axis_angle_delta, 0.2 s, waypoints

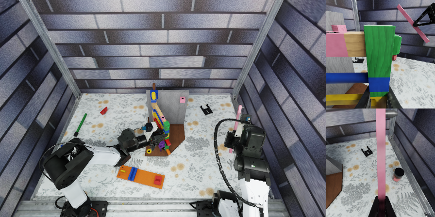R 249 -365 265, 82 -22 -53, -25 -97 0, 10. L 296 -61 184, 38 -92 -1, -92 -38 -1, 22. Camera -122 -53 875, 64 0 -77, 0 -100 0

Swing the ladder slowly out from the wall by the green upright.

right position: 0.0 0.0 0.0; rotation: 0.43 0.82 0.37 0.3; gripper: 0.0
left position: -0.4 0.4 0.0; rotation: -0.03 -0.49 -0.87 0.7; gripper: 2.0
